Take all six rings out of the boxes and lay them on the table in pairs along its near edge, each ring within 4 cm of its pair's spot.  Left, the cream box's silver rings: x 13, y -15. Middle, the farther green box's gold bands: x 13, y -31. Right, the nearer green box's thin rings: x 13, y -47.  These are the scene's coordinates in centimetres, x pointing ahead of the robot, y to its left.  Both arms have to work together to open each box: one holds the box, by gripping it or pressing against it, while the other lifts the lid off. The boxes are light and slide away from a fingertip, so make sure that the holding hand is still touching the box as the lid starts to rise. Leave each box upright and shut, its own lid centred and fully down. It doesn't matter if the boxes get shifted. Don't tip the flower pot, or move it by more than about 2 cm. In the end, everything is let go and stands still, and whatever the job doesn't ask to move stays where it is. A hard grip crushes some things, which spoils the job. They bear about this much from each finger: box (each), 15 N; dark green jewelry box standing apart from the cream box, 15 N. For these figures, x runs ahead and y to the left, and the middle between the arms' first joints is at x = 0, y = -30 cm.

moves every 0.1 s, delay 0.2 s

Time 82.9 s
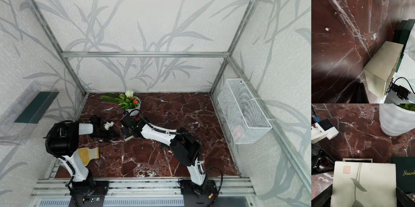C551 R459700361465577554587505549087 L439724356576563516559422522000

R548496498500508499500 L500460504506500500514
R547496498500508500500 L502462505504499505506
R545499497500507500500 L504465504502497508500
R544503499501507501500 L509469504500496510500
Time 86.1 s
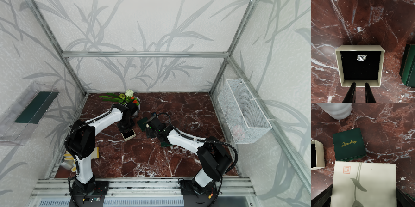C551 R499703360478577560596505528087 L455710359496600504584501554014

L501496500
L500496501
L500498500
hold
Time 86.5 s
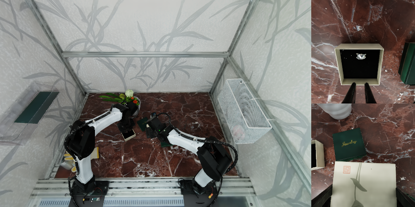C551 R499703360478577560596505528087 L455710359498600504584500554014

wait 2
L497498495499508500500
L493494490497515501500
L490492486496522501500
L488492482495526502500
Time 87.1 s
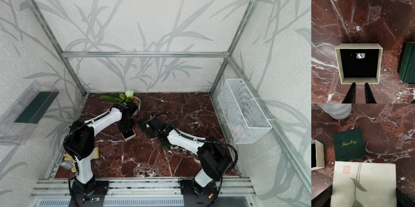C551 R499703360478577560596505528087 L455709359498600504585499552014

L487494479494528502500
L486495479493529503500
L485496480493529503500
L484496481493529502500
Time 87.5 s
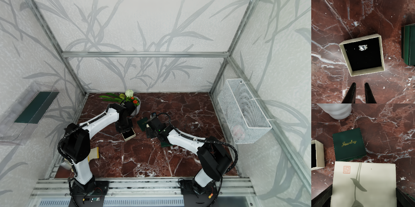C551 R499703360478577560596505528087 L454704354498600503595501532014

L482496482492529502500
L481495483492529502500
L486500493493529502500
L490505501493530502500
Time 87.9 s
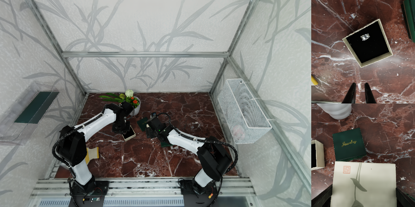C551 R499703360478577560596505528087 L450701350497600499600503506014

L496510510493530502500
L500513516493530502500
L502518519493530503500
L501519517492529503500
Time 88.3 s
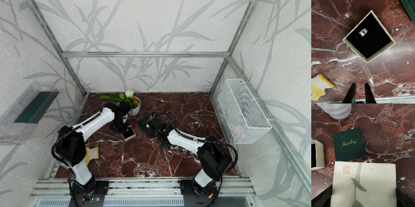C551 R499703360478577560596505528087 L448700350495600497598504480014

L501518517493529503500
L501517518493529503500
L500518518494529503500
L500519518493529504500
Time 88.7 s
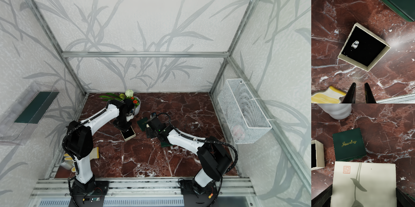C551 R499703360478577560596505528087 L450703355493600494589503454014

L499519516493528504500
L499517515494525504500
L498516511494522504500
L496514507495516503500
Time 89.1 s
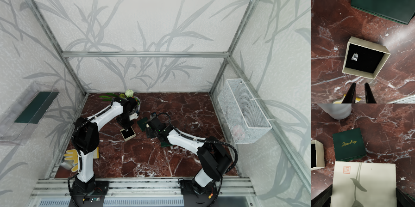C551 R499703360478577560596505528087 L452706361490599493574503433014

L497514506495514503500
L497515505495513503500
L499516508495513503500
L499517508494514503500
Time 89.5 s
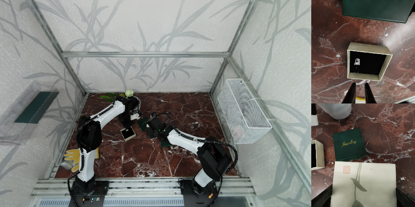C551 R499703360478577560596505528087 L453707363488599493563502423014

L499516506494512503500
L497514503495509503500
L496513500496506503500
L496512499496504503500
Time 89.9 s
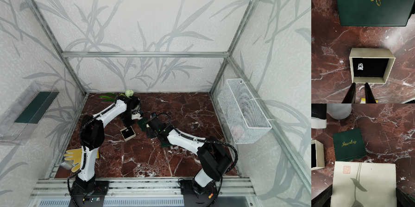C551 R499703360478577560596505528087 L453708366486599493555501417014

L497512500496503503500
L497512499496503502500
L497511500497502502500
L498507499
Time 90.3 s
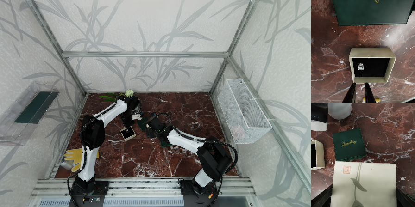C551 R499703360478577560596505528087 L453709366485599492553501415014

L498504500
L499502500
L499502500
hold
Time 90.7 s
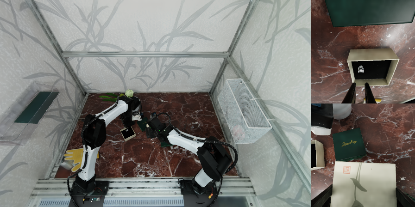C551 R499703360478577560596505528087 L453711366483598490551500414014

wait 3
L497509500
L496516500500501500500
L495520500
L497518502
L499514505
L500512505
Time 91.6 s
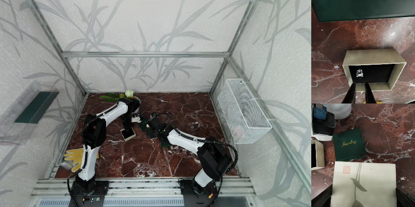C551 R499703360478577560596505528087 L451715364482598488551499414014

L500511504
L500509503
L500509502
L500509502
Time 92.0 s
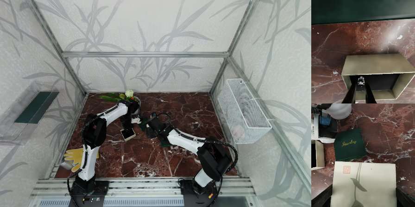C551 R499703360478577560596505528087 L450719365483598489551499414014

L500508501
L500506502
L500503502
L500503502
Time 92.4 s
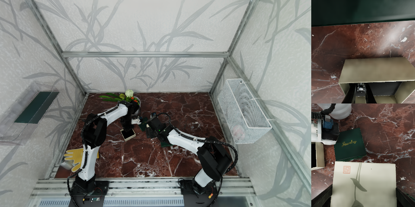C551 R499703360478577560596505528087 L450721365483598489551499414014

L500503502
L500503502
L500503502
L500502501
L500502501
L500502501
L500502501
L500502501
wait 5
L500502501500500500495
L500502501500500500495
L500502500500500500495
L500502500500500500495
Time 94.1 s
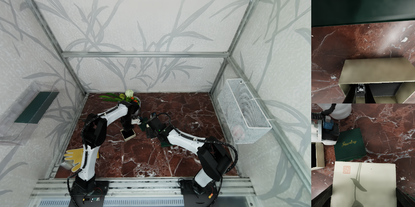C551 R499703360478577560596505528087 L450721365483598489550499413011

L500502500500499500495
L500502500
hold
hold
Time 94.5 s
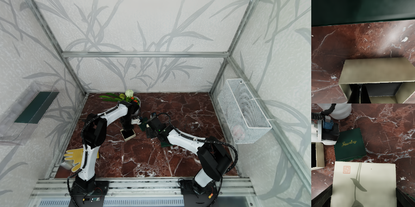C551 R499703360478577560596505528087 L450721365483598489550499413003

L500502500500499500507
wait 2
L500497500
L500493500
L500486500
L500479501
L501470502
L501462501
L501457499
L500456496
L499463494
